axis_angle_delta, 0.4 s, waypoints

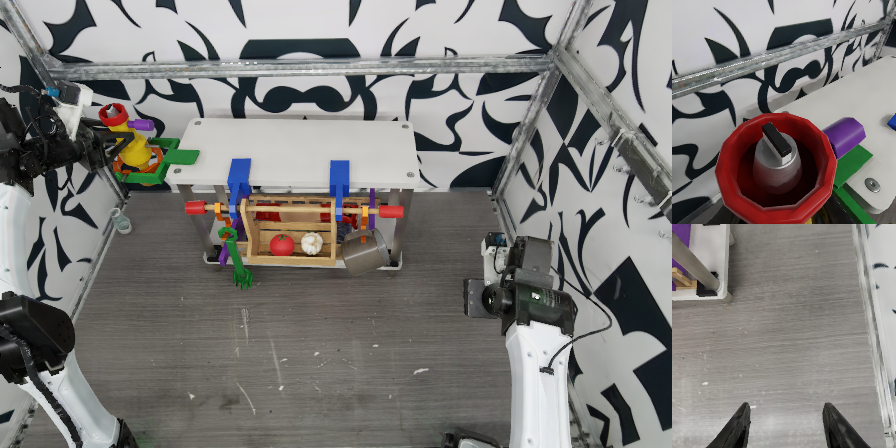R 264 -357 216, 56 -2 -83, -6 -100 -1, 53. L 512 327 414, 75 -62 -24, -64 -77 -3, 40. Camera -110 -83 889, 63 0 -77, -1 -100 -1

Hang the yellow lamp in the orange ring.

right position: 0.0 0.0 0.0; rotation: -0.54 0.58 -0.61 0.1; gripper: 5.4
left position: 0.6 0.4 -2.2; rotation: 0.19 0.86 0.48 2.3; gripper: 0.0
